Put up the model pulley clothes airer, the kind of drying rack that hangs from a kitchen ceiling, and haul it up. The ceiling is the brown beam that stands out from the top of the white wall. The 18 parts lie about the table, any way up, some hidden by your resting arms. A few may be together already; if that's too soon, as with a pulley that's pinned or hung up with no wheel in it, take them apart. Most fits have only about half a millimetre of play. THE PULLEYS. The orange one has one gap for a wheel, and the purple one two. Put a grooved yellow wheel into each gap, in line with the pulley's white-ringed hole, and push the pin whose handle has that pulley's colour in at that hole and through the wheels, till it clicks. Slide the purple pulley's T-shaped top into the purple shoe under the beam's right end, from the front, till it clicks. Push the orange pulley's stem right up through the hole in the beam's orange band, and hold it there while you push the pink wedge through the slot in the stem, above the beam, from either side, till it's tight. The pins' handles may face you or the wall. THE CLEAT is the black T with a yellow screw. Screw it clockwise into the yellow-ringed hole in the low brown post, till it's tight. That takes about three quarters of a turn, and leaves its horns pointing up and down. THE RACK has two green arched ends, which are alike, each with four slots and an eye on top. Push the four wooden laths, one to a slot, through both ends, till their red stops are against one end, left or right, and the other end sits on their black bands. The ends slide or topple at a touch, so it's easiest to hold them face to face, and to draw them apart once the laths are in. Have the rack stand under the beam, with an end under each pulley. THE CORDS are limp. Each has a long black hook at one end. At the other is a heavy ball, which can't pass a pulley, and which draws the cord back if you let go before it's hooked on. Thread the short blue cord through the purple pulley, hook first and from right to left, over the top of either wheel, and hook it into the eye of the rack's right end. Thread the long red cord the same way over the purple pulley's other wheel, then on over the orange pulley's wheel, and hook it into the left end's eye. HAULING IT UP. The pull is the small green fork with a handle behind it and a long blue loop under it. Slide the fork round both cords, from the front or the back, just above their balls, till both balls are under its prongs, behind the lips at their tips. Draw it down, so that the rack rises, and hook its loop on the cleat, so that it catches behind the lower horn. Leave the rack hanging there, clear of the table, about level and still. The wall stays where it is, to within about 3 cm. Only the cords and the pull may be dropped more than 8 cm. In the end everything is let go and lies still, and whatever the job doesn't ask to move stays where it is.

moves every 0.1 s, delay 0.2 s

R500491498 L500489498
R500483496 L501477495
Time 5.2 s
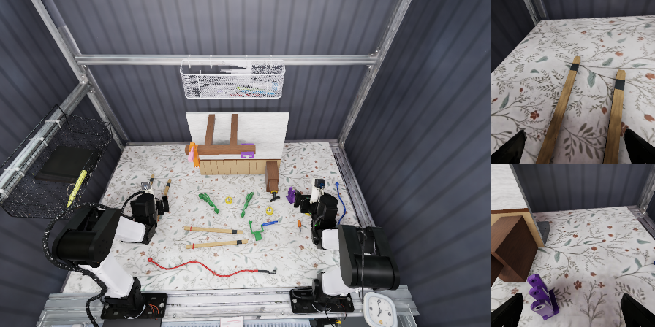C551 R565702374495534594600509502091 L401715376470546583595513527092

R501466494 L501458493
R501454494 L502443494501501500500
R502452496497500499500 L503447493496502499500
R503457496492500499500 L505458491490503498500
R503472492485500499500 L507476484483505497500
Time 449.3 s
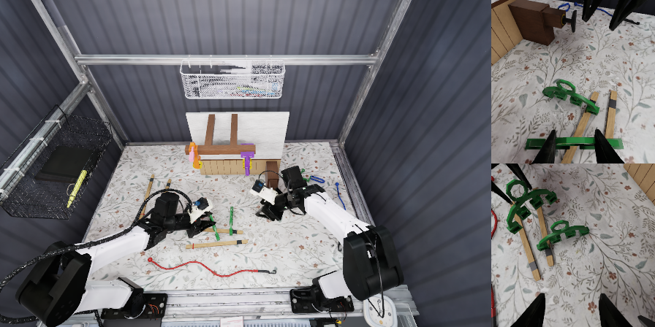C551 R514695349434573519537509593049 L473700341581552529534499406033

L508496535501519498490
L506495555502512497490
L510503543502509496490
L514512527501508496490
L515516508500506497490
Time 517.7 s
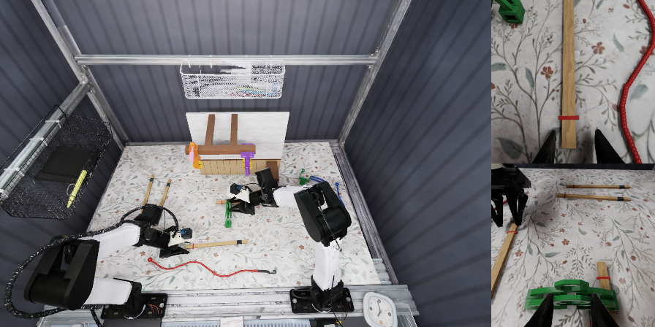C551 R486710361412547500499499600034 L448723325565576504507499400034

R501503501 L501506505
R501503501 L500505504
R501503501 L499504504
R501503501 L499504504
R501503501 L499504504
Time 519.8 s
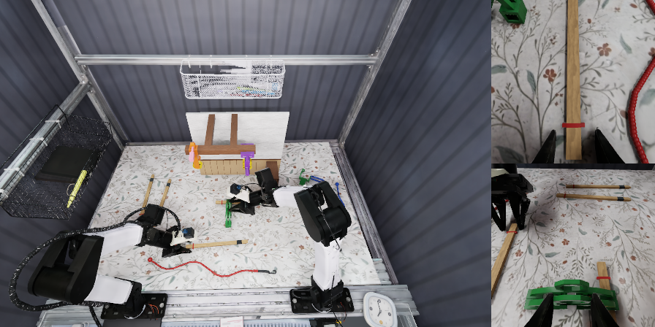C551 R486710361412547500499499600034 L449725327565576505508500400013

R501503501 L499501497499500501487
R501503501 L499501497499500501487
R501503501 L499489497
R501503501 L499476498
R501503501 L497454496
R501503501 L498435496
R501503501 L498425487
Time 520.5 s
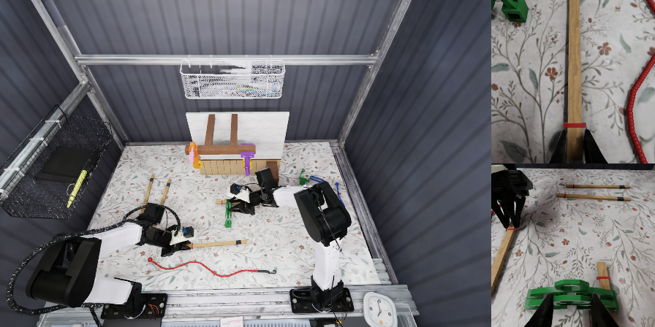C551 R486710361412547500499499600034 L448722327563577505508499400014

R501503501 L496425475498501497490
R501503501 L491430469495501498490
R501503501 L487432469493502498490
R501503501 L480458486494503498490
R501503501 L476485498494504498490
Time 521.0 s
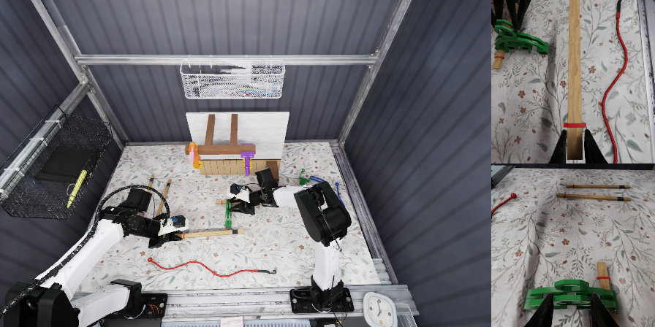C551 R486710361412547500499499600034 L445692325562578509509504401014

R501503501 L477506505494506497490
R501503501 L482514511498507495490
R501503501 L485515518503507494490
R501503501 L485515523507507494490
R501503501 L491510520507505494490
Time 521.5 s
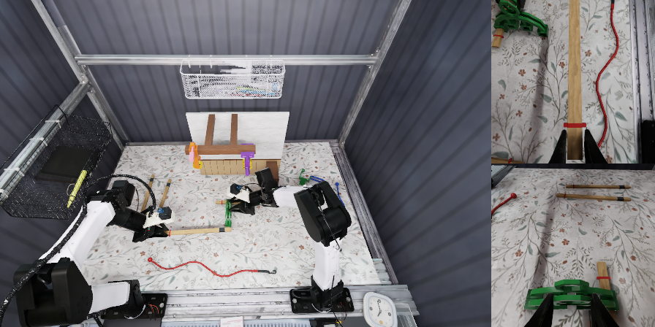C551 R486710361412547500499499600034 L434694327560580500509493401014

R501503501 L491511525508505495490
R501503501 L490512529508504495490
R501503501 L487517534507503496490
R501503501 L490512528507502496490
R501503501 L491513527507503496490
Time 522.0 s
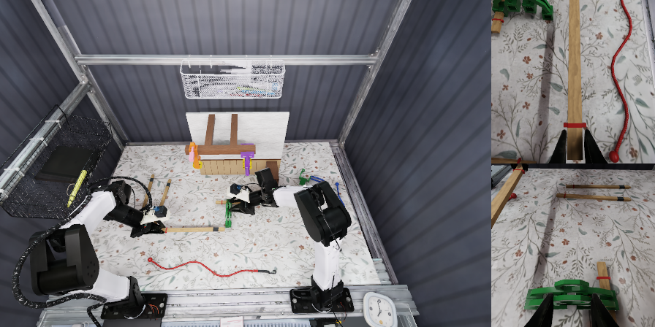C551 R486710361412547500499499600034 L427703335561579497504493400014

R501503501 L491516528507503497490
R501503501 L490520529506502497490
R501503501 L492516524505501497490
R501503501 L498513519506501497490
R501503501 L503511516506501497490
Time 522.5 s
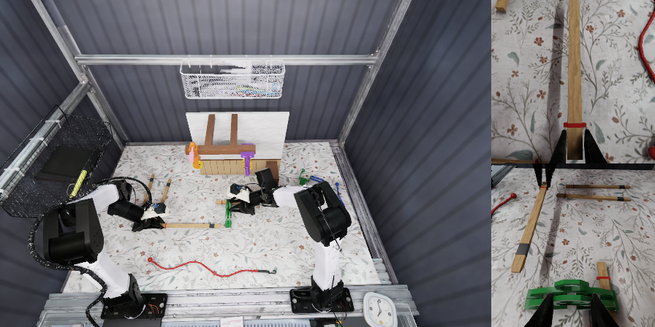C551 R486710361412547500499499600034 L422713343562578496501494400014

R501503501 L506511513504501497490
R501503501 L507511510503500496490
R501503501 L508508507502500496490
R501503501 L510505505502500496490
R501503501 L512503502501500496490
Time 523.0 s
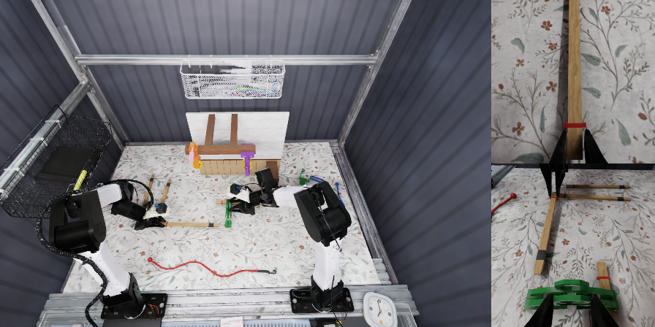C551 R486710361412547500499499600034 L421721348561579498500498400014

R501503501 L513503500501500496490
R501503501 L514504500500499496490
R501503501 L514505500500499496490
R501503501 L511504500499499496490
R501503501 L509502500499498496490
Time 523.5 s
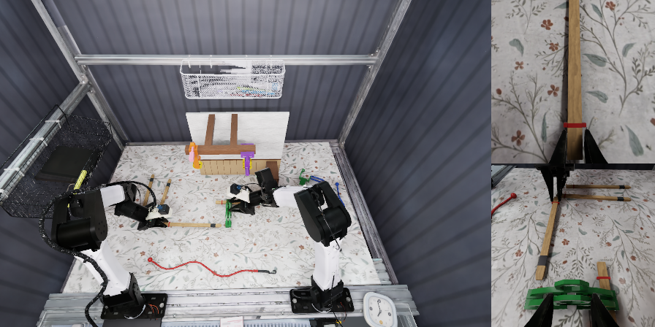C551 R486710361412547500499499600034 L423722349562579499498500400014

R501503501 L507500500499498497490
R501503501 L506499500499498497490
R501503501 L506499500500499497490
R501503501 L506499500
R501503501 L506499500
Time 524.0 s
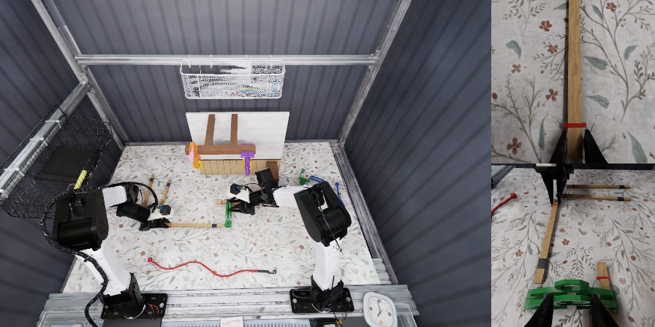C551 R486710361412547500499499600034 L424724348562578499499500400014

R501503501 L505498501
R501503501 L503498501
R501503501 L502498500
R501503501 L502498500
R501503501 L502498500
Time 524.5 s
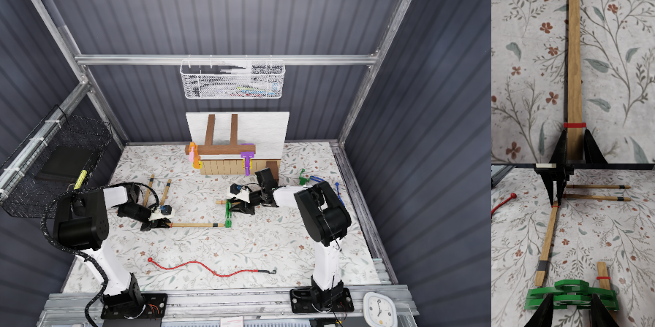C551 R486710361412547500499499600034 L425724349563578499499500400014

R501503501 L502498500
R501503501 L501498499
R501503501
R501503501
R501503501
R501503501
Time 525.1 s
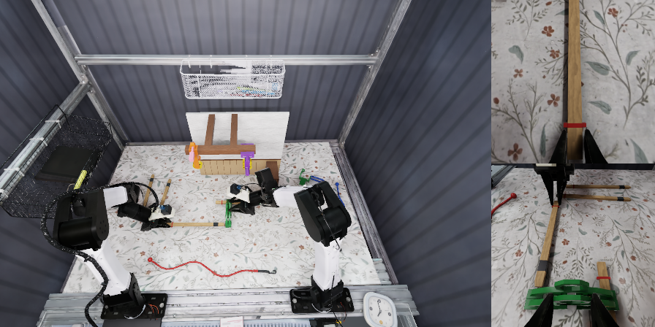C551 R486710361412547500499499600034 L425723349564577500499500400014

R501503501
R501503501 L501500498
R501503501 L503500498
R501503501 L504500499
R501503501 L504499500
R501503501 L503498501
R501503501 L502498502
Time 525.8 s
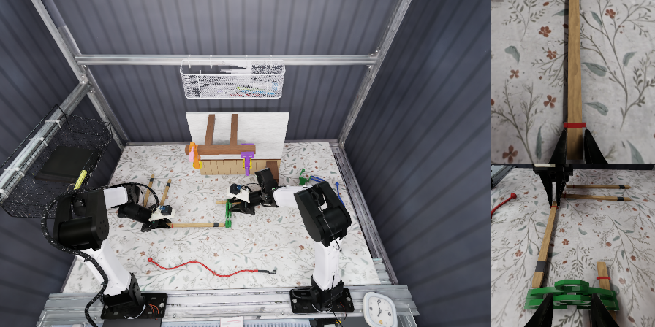C551 R486710361412547500499499600034 L426724348564577499499499400014

R501503501 L501498502
R501503501 L501498503
R501503501 L501498503
R501503501 L501498503
R501503501 L501498503
R501503501 L501498503
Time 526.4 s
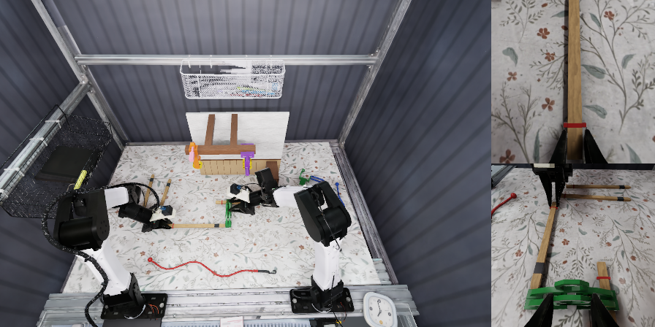C551 R486710361412547500499499600034 L426724348564576498499498400014

R501503501 L501498502
R501503501 L502498502
R501503501 L503498502
R501503501 L503498502
R501503501 L504498502
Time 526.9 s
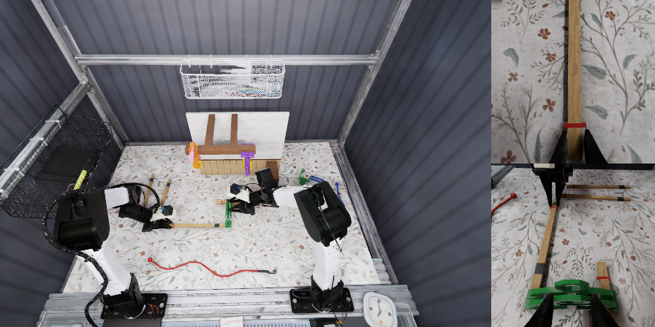C551 R486710361412547500499499600034 L426724348564577499499499400014

R501503501 L505499501
R501503501 L505499501
R501503501 L506499501
R501503501 L506499501
R501503501 L506499501
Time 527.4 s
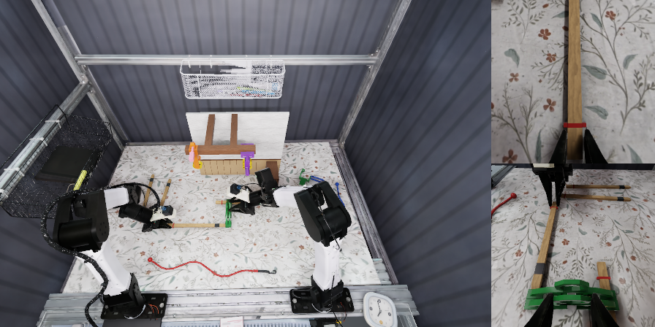C551 R486710361412547500499499600034 L426724348564577499499499400014

R501503501 L506499501
R501503501 L506499501
R501503501 L506499501
R501503501 L506499501
R501503501 L506499501
R501503501 L506499501
R501503501 L506499501
R501503501 L506499501
R501503501 L504499501499499499490
R501503501 L502499501
R501503501 L501499501
R501503501 L499499501
R501503501 L498499502
R501503501 L497499502
R501503501 L497499501
R501503501 L498499501
R501503501 L498499501
R501503501 L498499501
R501503501 L498499501
R501503501 L498499501
R501503501
R501503501
R501503501 L499502499
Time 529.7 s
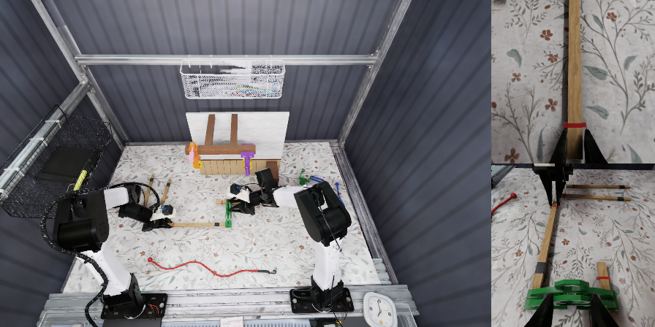C551 R486710361412547500499499600034 L426723348564577500500500400014

R501503501 L500503499
R501503501 L500503499
R501503501 L500502499
R501503501 L500502500
R501503501
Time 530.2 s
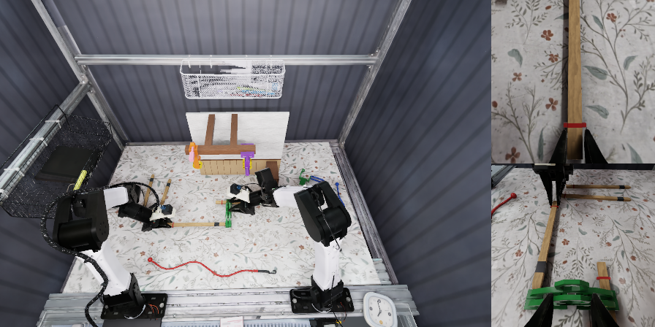C551 R486710361412547500499499600034 L426723348564577499500499400014

R501503501
R501503501
R501503501
R501503501
R501503501
R501503501
R501503501
R501503501
R501503501
R501503501
R501503501
R501503501
R501503501
R501503501
R501503501
R501503501 L501500500
R501503501 L503500499500500502490
R501503501 L504500500
R501503501 L504500499
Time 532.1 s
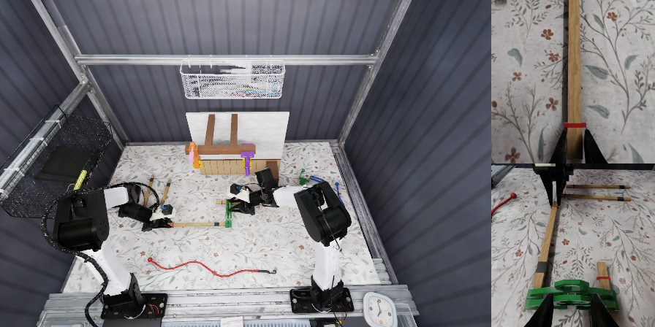C551 R486710361412547500499499600034 L426723349564577500500499400014

R501503501 L503499498
R501503501 L503499498
R501503501 L503499497
R501503501 L503499497
R501503501 L503499497
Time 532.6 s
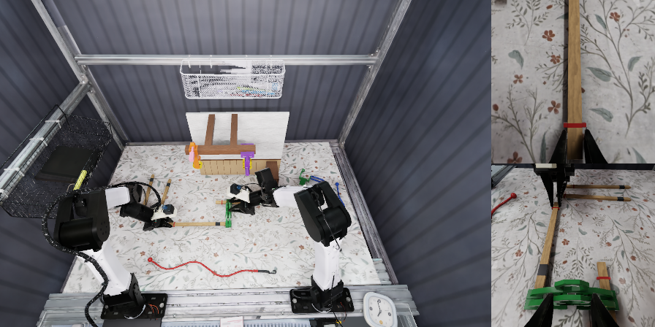C551 R486710361412547500499499600034 L427724349564577500500500400014

R501503501 L503498497
R501503501 L503498497
R501503501 L502498497
R501503501 L501498498
R501503501 L501498498
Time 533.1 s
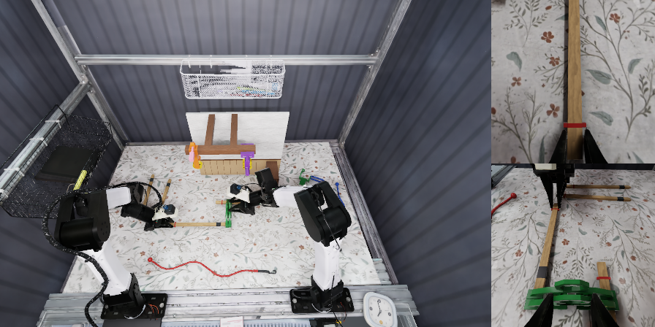C551 R486710361412547500499499600034 L428724349564577499500499400014

R501503501 L501498498
R501503501 L501497498
R501503501 L501497499
R501503501 L500498500
R501503501
R501503501
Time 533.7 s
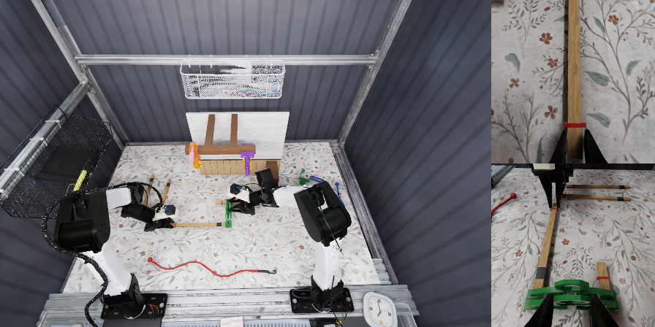C551 R486710361412547500499499600034 L428723348563578500500499400014

R501503501
R501503501 L501498500500500500509
R501503501 L503497500
R501503501 L505497500
R501503501 L506498499
R501503501 L506499499
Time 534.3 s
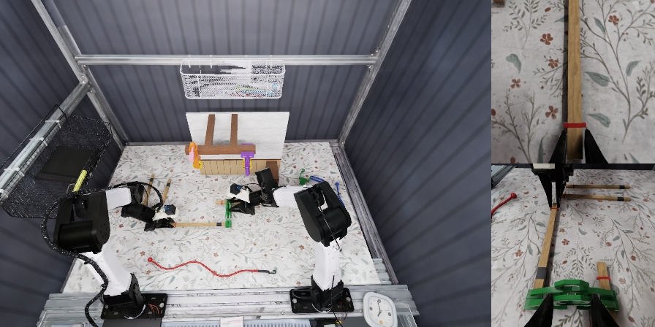C551 R486710361412547500499499600034 L429723348563578500500499400014

R501503501 L507499500
R501503501 L508499500
R501503501 L509499500
R501503501 L509500500
R501503501 L510500501
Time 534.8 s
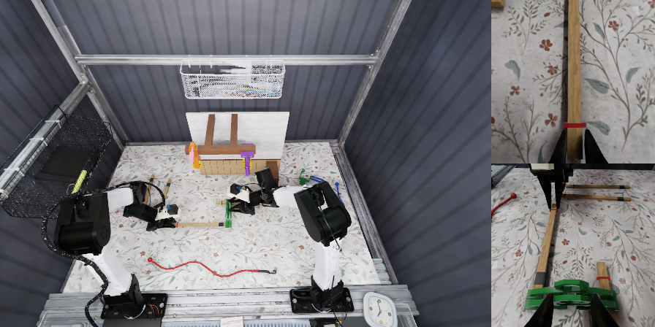C551 R486710361412547500499499600034 L431723348562578500500499400014

R501503501 L508500501
R501503501 L508499501
R501503501 L509499500
R501503501 L510499500
R501503501 L511499500
